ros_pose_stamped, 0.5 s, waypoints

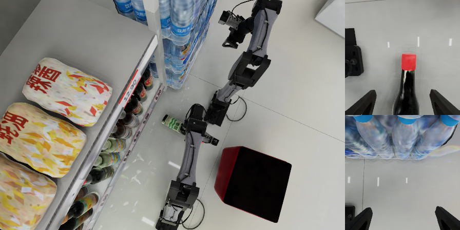R 112 -600 220, 46 -3 -89, 2 -100 5, 92. L 36 -111 79, -28 -4 -96, 3 100 -5, 79. Camera 128 4 957, 8 -17 -98, -90 -43 0
right_pose: {position: {x: 0.1116, y: -0.5998, z: 0.2204}, orientation: {x: 0.971, y: 0.018, z: 0.238, w: 0.021}}
right_gripper: {position: 0.0920}
left_pose: {position: {x: 0.0362, y: -0.1108, z: 0.0795}, orientation: {x: -0.020, y: -0.990, z: 0.025, w: 0.139}}
left_gripper: {position: 0.0793}

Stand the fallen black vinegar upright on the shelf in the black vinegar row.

right_pose: {position: {x: 0.1116, y: -0.5998, z: 0.2204}, orientation: {x: 0.971, y: 0.017, z: 0.238, w: 0.021}}
left_pose: {position: {x: 0.0309, y: -0.0936, z: 0.0815}, orientation: {x: -0.022, y: -0.989, z: -0.009, w: 0.148}}
left_gripper: {position: 0.0802}
